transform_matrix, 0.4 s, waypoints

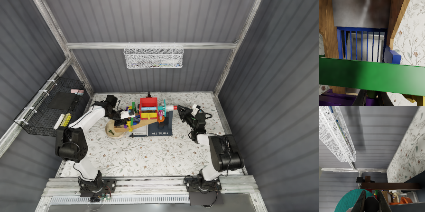R 418 -189 207, 85 53 0, 0 0 -100, 17. L 358 160 129, 11 -52 -85, -99 -12 -6, 15. Camera -119 -55 894, 63 0 -78, -1 -100 -1
right matrix: 0.527 0.003 0.850 0.418 -0.850 -0.001 0.527 -0.189 0.002 -1.000 0.002 0.207; gripper: 0.017
left matrix: 0.070 -0.991 0.113 0.358 -0.848 -0.119 -0.517 0.160 0.526 -0.060 -0.849 0.129; gripper: 0.015

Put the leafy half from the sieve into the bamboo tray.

right matrix: 0.527 0.003 0.850 0.418 -0.850 -0.002 0.527 -0.189 0.004 -1.000 0.002 0.207; gripper: 0.001
left matrix: 0.063 -0.990 0.124 0.357 -0.834 -0.120 -0.539 0.159 0.548 -0.069 -0.833 0.139; gripper: 0.012
